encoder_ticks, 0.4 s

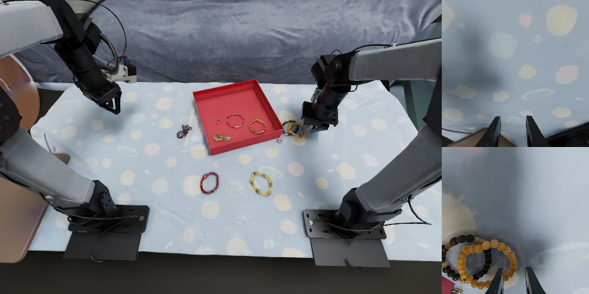R joints 7 101 61 -50 0 22, 296 -275 24, 0 0 -100, -26 -97 0, 25. L joints 5 96 77 -73 0 40, 290 338 120, -3 0 -100, -57 -82 1, 29. Camera -80 9 548, 50 1 -87, 2 -100 0
2123,3198,2741,1485,2046,2295,25,2110,3137,2927,1218,2045,2501,29

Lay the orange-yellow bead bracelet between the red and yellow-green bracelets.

2125,3218,2737,1494,2049,2303,25,2110,3137,2927,1218,2045,2501,30
